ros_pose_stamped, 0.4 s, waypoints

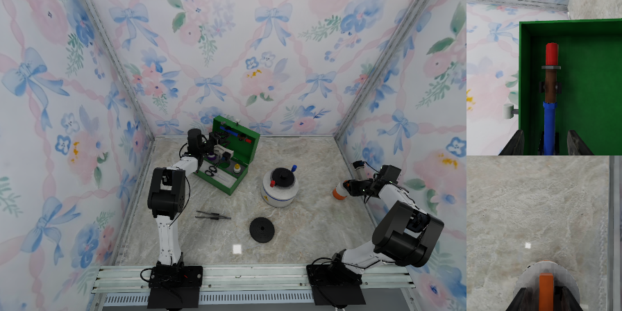R 350 -457 108, 61 10 -79, 15 -99 0, 32. L 550 106 208, 55 -83 -13, -13 7 -99, 42. Camera -94 95 902, 61 -2 -79, -1 -100 1
right_pose: {position: {x: 0.3497, y: -0.4571, z: 0.1079}, orientation: {x: -0.943, y: -0.071, z: -0.325, w: 0.027}}
right_gripper: {position: 0.0317}
left_pose: {position: {x: 0.5502, y: 0.1056, z: 0.2077}, orientation: {x: -0.244, y: 0.711, z: -0.638, w: 0.166}}
left_gripper: {position: 0.0417}

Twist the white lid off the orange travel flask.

right_pose: {position: {x: 0.3504, y: -0.4586, z: 0.1081}, orientation: {x: -0.943, y: -0.072, z: -0.324, w: 0.024}}
right_gripper: {position: 0.0286}
left_pose: {position: {x: 0.5502, y: 0.1055, z: 0.2080}, orientation: {x: -0.245, y: 0.712, z: -0.637, w: 0.167}}
left_gripper: {position: 0.0455}
